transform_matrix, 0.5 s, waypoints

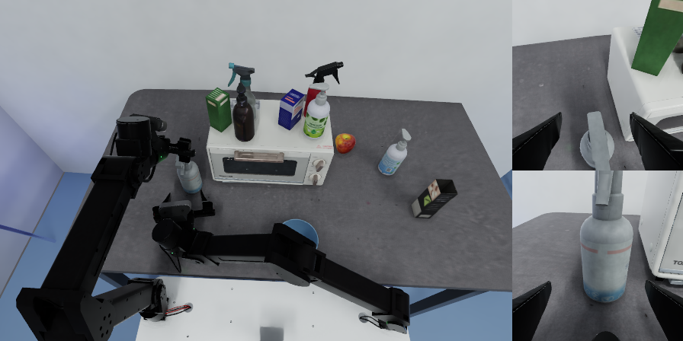R 307 261 65, 97 14 -19, 14 -99 0, 92. L 368 269 249, 81 -16 -57, -20 -98 0, 65. Camera -125 41 845, 56 1 -83, 3 -100 1
right matrix: 0.186 0.139 0.973 0.307 0.029 -0.990 0.136 0.261 0.982 0.003 -0.189 0.065; gripper: 0.092
left matrix: 0.556 -0.199 0.807 0.368 -0.113 -0.980 -0.164 0.269 0.823 0.000 -0.567 0.249; gripper: 0.065

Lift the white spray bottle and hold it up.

right matrix: 0.187 0.138 0.973 0.307 0.029 -0.990 0.135 0.261 0.982 0.003 -0.189 0.065
left matrix: 0.572 0.059 0.818 0.334 0.033 -0.998 0.049 0.321 0.819 -0.001 -0.573 0.218; gripper: 0.075
